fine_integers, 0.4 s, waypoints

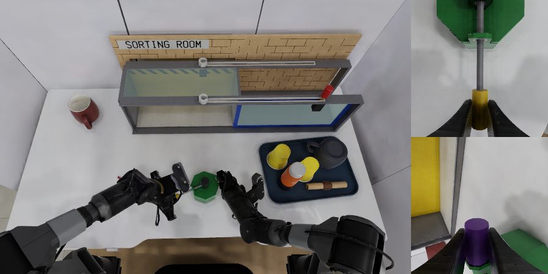R 260 -57 71, 80 34 -50, -45 -21 -87, 19. L 193 96 78, 11 -25 -96, -91 -42 0, 13. Camera 2 2 868, 45 -1 -89, 0 -100 1
25956,-5697,7091,-18219,11843,-6993,1851,19275,9618,7783,25003,-16049,3505,1331

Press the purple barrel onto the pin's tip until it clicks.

25988,-5720,7099,-18215,11843,-7000,540,19992,8185,7958,24938,-16043,3721,0
